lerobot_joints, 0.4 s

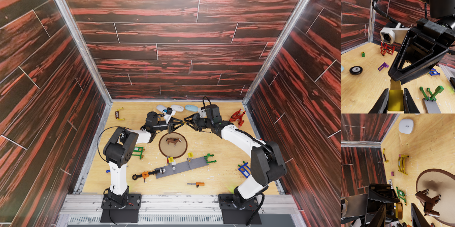R joints 23 95 65 -6 -32 63, 392 -50 196, 43 75 -50, -16 -49 -86, 38. L joints -23 114 58 51 56 -12, 386 -11 188, 18 -98 -5, -94 -19 28, 19. Camera -114 51 911, 62 0 -78, 0 -100 0
{"right_j1.pos": 22.5, "right_j2.pos": 95.4, "right_j3.pos": 65.3, "right_j4.pos": -6.0, "right_j5.pos": -32.0, "right_j6.pos": 62.7, "right_grip.pos": 40, "left_j1.pos": -23.2, "left_j2.pos": 113.9, "left_j3.pos": 58.4, "left_j4.pos": 51.0, "left_j5.pos": 56.1, "left_j6.pos": -11.8, "left_grip.pos": 20}

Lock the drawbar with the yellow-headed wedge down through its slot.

{"right_j1.pos": 22.7, "right_j2.pos": 95.6, "right_j3.pos": 65.4, "right_j4.pos": -5.7, "right_j5.pos": -31.1, "right_j6.pos": 63.1, "right_grip.pos": 39, "left_j1.pos": -23.2, "left_j2.pos": 113.9, "left_j3.pos": 58.4, "left_j4.pos": 51.0, "left_j5.pos": 56.1, "left_j6.pos": -11.8, "left_grip.pos": 5}
